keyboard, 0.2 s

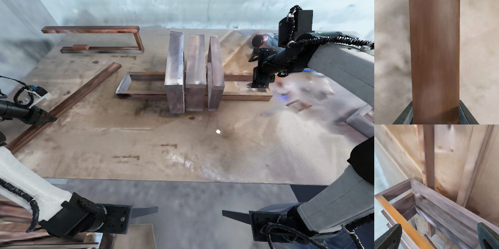R 250 357 452, -18 76 62, 0 63 -77, 88. L -627 492 340, 17 92 36, 89 2 -45, 46. Camera 550, -1 86 51, 100 1 0

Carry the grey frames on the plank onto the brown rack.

L> x46
